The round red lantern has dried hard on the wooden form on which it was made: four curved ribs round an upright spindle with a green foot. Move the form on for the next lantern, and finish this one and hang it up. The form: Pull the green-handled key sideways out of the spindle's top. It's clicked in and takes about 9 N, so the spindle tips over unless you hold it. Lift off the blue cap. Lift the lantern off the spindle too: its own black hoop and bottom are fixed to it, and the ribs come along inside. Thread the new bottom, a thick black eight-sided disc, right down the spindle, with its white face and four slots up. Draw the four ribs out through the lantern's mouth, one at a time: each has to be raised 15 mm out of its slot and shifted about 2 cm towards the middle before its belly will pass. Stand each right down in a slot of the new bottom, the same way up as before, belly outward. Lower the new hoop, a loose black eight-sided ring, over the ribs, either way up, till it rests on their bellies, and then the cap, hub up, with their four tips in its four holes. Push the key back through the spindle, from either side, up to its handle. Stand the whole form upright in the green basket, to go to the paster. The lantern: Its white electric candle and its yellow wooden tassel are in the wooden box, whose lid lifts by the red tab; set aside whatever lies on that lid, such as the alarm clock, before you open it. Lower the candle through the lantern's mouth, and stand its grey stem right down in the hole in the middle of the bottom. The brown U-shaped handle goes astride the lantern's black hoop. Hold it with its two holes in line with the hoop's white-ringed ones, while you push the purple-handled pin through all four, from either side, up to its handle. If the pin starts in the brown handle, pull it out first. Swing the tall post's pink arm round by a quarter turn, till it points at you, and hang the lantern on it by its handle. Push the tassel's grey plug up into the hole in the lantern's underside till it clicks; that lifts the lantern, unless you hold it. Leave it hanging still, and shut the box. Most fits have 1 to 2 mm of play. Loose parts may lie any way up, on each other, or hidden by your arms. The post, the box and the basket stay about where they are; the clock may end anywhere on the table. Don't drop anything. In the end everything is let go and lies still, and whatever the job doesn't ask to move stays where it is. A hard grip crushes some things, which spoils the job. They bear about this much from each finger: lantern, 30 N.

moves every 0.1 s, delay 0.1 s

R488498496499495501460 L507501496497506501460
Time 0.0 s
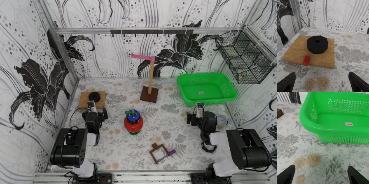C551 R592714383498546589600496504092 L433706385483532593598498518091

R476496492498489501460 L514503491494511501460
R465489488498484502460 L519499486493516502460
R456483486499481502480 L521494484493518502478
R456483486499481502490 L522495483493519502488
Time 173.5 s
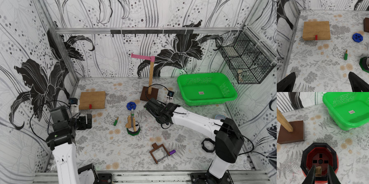C551 R543690377531563571591501459023 L429672351500567574600500500091

R494514502497498501500
R494513501497498501500
R494512501497499501500
R494512501497499501500
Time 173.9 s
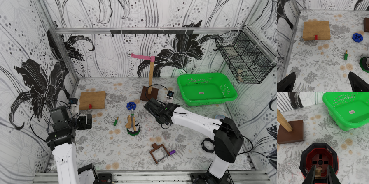C551 R543690377531563571591501459023 L429672351500567574600500500091

R495511501497499501500
R496508500
R497504500
hold
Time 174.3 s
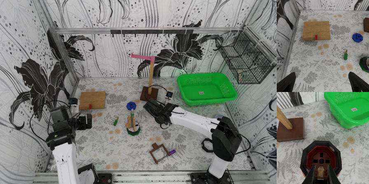C551 R542693378530565570592501460023 L429672351500567574600500500091

hold
hold
hold
hold
R501500500500500500477
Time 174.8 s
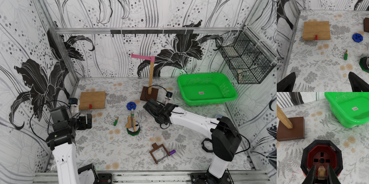C551 R542693377530565570592501460023 L429672351500567574600500500091

R501500500500500500477
R501500500500500500491
R500500500500500500491
R500500500500500500491
R497499502501493500491
R494498504501487500491
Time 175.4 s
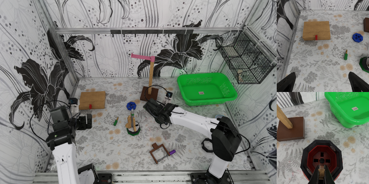C551 R542693378529565570592500461010 L429672351500567574600500500091

R494498503501480500491
R494497502501475501491
R496497501501471500491
R496497500500469500491
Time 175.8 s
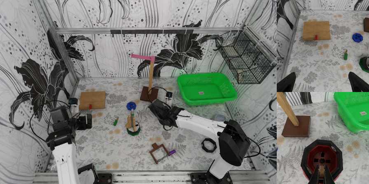C551 R542693378517564575597501477010 L429672351500567574600500500091

R496498500500467498491
R495498498500466498491
R494498497501466498491
R494498496501466498491
